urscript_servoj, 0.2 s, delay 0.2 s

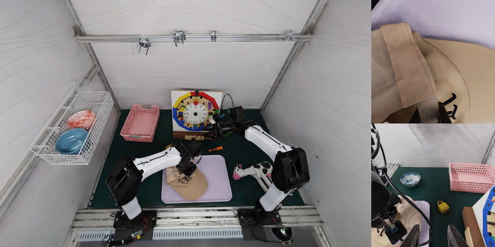R joints 20 99 77 -23 -67 -45, 346 -42 251, -1 97 -26, 100 1 1, 34. L joints -49 97 70 -53 2 -6, 207 48 81, 6 -13 -99, -67 -74 6, 13. Camera -121 64 881, 64 -1 -77, -2 -100 0
servoj([0.3518, 1.7238, 1.3449, -0.3954, -1.1714, -0.7807]) # right
rq_move(158) # right
servoj([-0.8510, 1.7002, 1.2190, -0.9283, 0.0345, -0.1023]) # left
rq_move(219) # left

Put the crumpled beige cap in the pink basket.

rq_move(156) # right
servoj([-0.8034, 1.4824, 1.2059, -1.0407, -0.0521, -0.2098]) # left
rq_move(255) # left
